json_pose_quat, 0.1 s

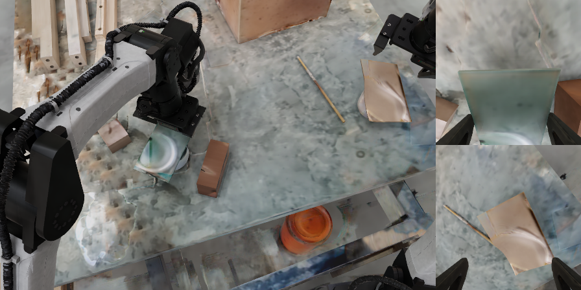R 419 -411 151, 25 -1 -97, -58 -80 -15, 94. L 380 53 75, 5 -3 -100, -51 -86 0, 79. Camera 2 1 718, 45 -5 -89, -13 -99 -2
{"right": {"position": [0.419, -0.411, 0.151], "rotation": [0.037, -0.941, 0.314, -0.122], "gripper": 0.094}, "left": {"position": [0.380, 0.053, 0.075], "rotation": [0.009, 0.963, -0.266, 0.030], "gripper": 0.079}}

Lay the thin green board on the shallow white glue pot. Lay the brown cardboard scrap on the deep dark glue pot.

{"right": {"position": [0.406, -0.408, 0.152], "rotation": [0.032, -0.926, 0.367, -0.081]}, "left": {"position": [0.375, 0.056, 0.057], "rotation": [-0.002, 0.964, -0.266, 0.001], "gripper": 0.073}}
